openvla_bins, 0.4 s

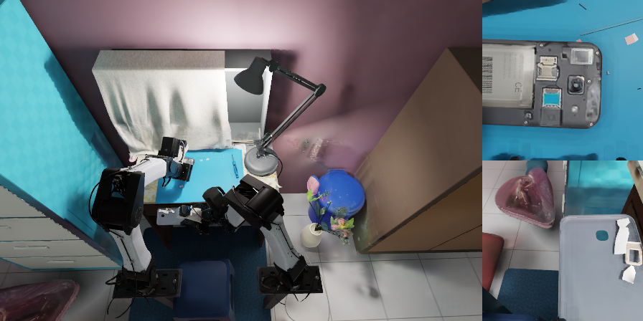R -213 235 1018, -89 30 35, -7 -84 54, 1. L -238 46 1096, 7 14 99, 97 21 -10, 62. Camera 977, 2 -55 -83

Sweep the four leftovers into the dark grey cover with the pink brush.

124 124 130 128 128 128 0 127 128 128 128 128 128 59
